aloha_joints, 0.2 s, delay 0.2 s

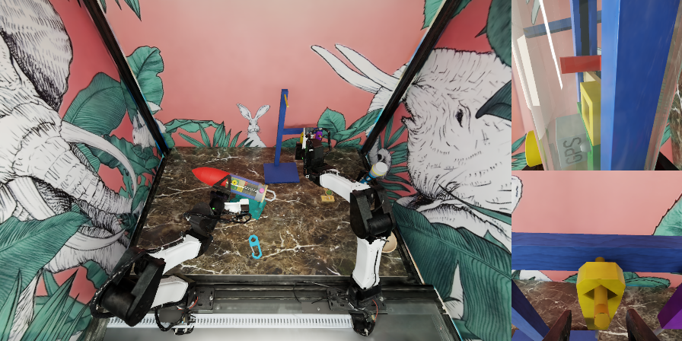R joints 18 117 85 16 14 3, 594 -163 209, 96 4 -27, 5 -100 2, 46. L joints -22 74 21 57 -5 101, 356 163 228, 94 -33 6, 11 15 -98, 70. Camera -106 52 886, 62 0 -78, 0 -100 0
[-0.386, 1.293, 0.365, 1.002, -0.087, 1.760, 0.76, 0.312, 2.040, 1.478, 0.285, 0.243, 0.059, 0.50]

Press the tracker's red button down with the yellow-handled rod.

[-0.386, 1.293, 0.365, 1.002, -0.087, 1.760, 0.32, 0.313, 2.039, 1.474, 0.312, 0.244, 0.059, 0.50]
